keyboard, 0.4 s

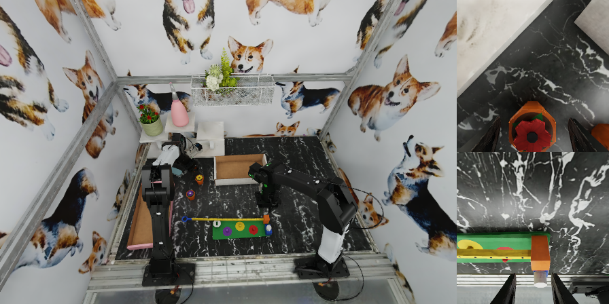R 165 813 347, -1 96 -27, 100 2 3, 36. L -200 853 630, 30 91 28, 71 -1 -70, 69. Camera 895, 0 76 65, 100 0 0

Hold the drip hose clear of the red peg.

R> f2 s1 x1 L> r1
